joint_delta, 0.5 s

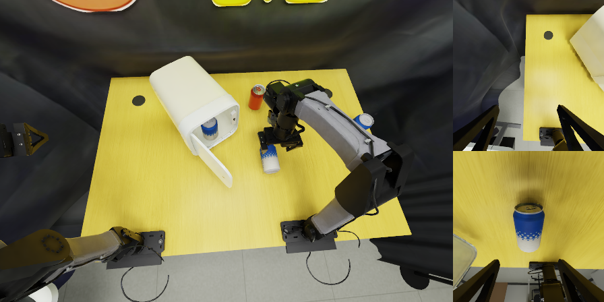R joints 19 106 92 -86 -2 17, 278 -200 123, -20 -1 -98, 3 -100 1, 89. L joints 40 89 111 -89 18 36, 272 474 311, 48 2 -87, 2 -100 -2, 92. Camera 58 7 717, 35 -5 -94, -7 -100 3

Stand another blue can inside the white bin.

R500496498493496497501
